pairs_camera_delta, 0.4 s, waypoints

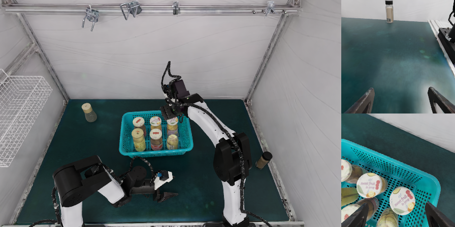R 0 -12 920, -30 11 95, 88 -35 32, 78. L 13 312 829, 94 10 34, 16 73 -66, 72. Camera 895, 1 -65 -76

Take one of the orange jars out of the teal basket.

R: position x=+5 y=-5 z=+14 rotation rx=+1.7 ry=+0.5 rz=+1.8 grip=+1 | L: position x=+3 y=-8 z=-6 rotation rx=+1.5 ry=+1.5 rz=-1.3 grip=+1
